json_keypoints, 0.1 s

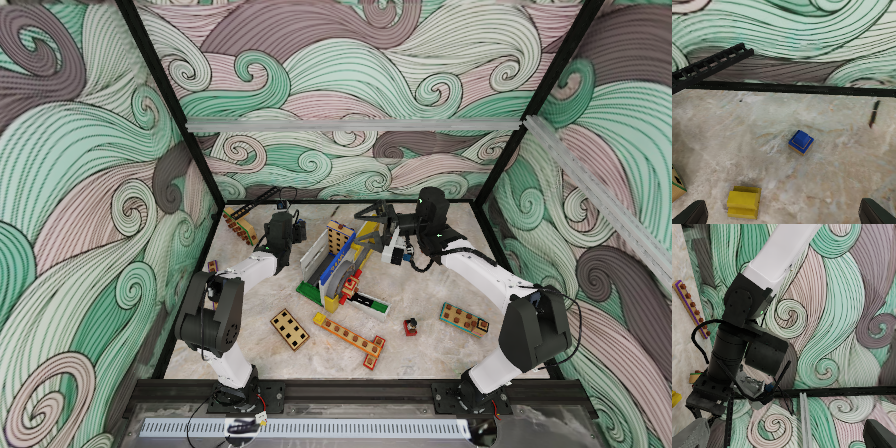R 319 1 344, -10 100 -2, 7 3 100, 88. L 491 232 161, 89 7 -45, 8 -100 0, 85. Camera -116 52 876, 65 1 -76, 0 -100 -1
{"right": {"points": [330.1, -118.4, 346.5, 314.7, -0.5, 290.1, 322.4, 2.6, 397.7]}, "left": {"points": [383.8, 222.8, 214.1, 495.1, 179.0, 160.6, 486.6, 284.0, 160.7]}}

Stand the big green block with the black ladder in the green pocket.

{"right": {"points": [330.1, -118.3, 346.3, 314.6, -0.5, 290.0, 322.4, 2.6, 397.3]}, "left": {"points": [400.9, 243.6, 209.7, 521.1, 220.1, 162.3, 492.5, 322.8, 158.8]}}
